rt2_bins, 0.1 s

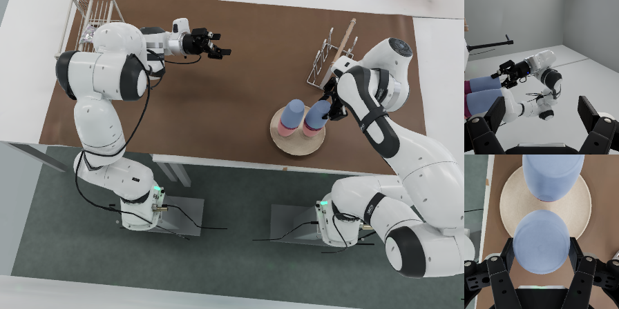R 289 -264 218, -6 29 -96, 99 17 -1, 64. L 474 95 283, -24 -89 38, -3 40 92, 87. Camera -217 21 1193, 31 2 -95, 8 -100 1

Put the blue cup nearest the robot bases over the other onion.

0 128 128 128 128 128 128 186 128 128 128 128 128 128 0
